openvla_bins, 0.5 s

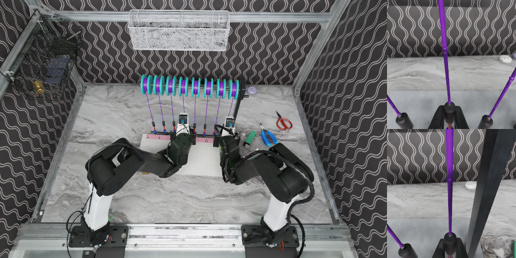R 134 -9 972, 6 -71 70, 100 7 -1, 10. L -34 -24 968, 8 -72 68, 100 7 -4, 10. Camera 921, 1 -55 -83

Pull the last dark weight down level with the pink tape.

128 134 122 130 127 129 90 128 134 123 128 129 128 89
